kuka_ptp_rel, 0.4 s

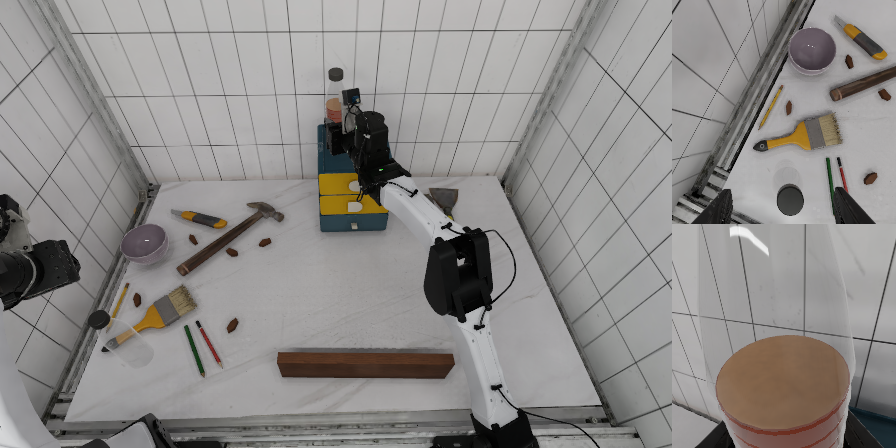R joints 23 139 131 5 2 1, 660 -33 299, 93 35 -5, 35 -94 -2, 55. L joints 34 67 91 -78 7 5, 227 434 312, 54 23 -81, 43 -90 3, 59. Camera -93 -14 805, 64 -1 -77, -2 -100 0

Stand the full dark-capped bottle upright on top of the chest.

R: PTP_REL {A1 0.00, A2 0.10, A3 0.73, A4 -0.93, A5 0.01, A6 0.07}
R: GRIP(14.1)
L: PTP_REL {A1 -0.18, A2 0.03, A3 -0.05, A4 0.07, A5 -0.02, A6 -0.35}
L: GRIP(59.8)
